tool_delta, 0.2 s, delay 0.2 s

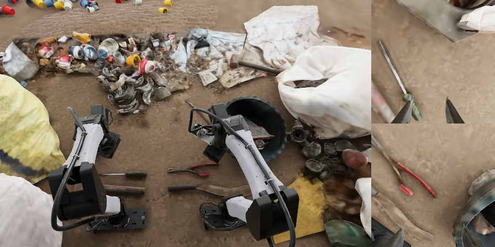R 131 742 362, -3 98 18, 56 -13 82, 67. L -288 798 381, -4 99 10, 28 -8 96, 39. Camera 901, 2 83 55, 100 -2 0

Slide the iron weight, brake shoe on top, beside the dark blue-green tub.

R457572430497517569520 L629535489486517571496
